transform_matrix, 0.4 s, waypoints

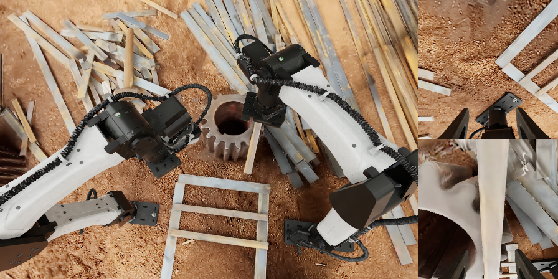R 294 -85 159, 0 1 -100, -15 -99 -1, 54. L 152 157 170, -1 0 -100, -77 -64 1, 53. Camera 49 -5 727, 29 9 -95, 12 -99 -6
right matrix: 0.989 -0.148 0.002 0.294 -0.148 -0.989 0.009 -0.085 0.000 -0.009 -1.000 0.159; gripper: 0.054
left matrix: 0.643 -0.766 -0.010 0.152 -0.766 -0.643 -0.002 0.157 -0.005 0.009 -1.000 0.170; gripper: 0.053

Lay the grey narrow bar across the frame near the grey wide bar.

right matrix: 0.989 -0.148 -0.007 0.296 -0.148 -0.989 -0.001 -0.085 -0.007 0.002 -1.000 0.157; gripper: 0.011
left matrix: 0.646 -0.763 -0.015 0.153 -0.763 -0.646 0.000 0.157 -0.010 0.011 -1.000 0.170; gripper: 0.054
